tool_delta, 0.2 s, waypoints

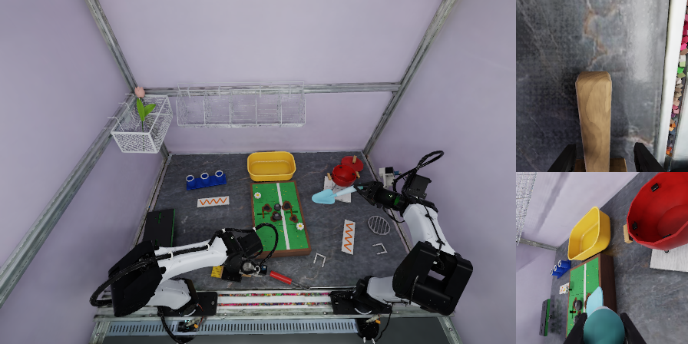R 383 675 476, -57 43 70, 60 80 0, 23. L -90 848 215, -2 100 -2, -13 -2 -99, 47. Camera 877, -1 77 64, 100 1 0

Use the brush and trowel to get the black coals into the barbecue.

R500500500500500500477 L504496510501502501501
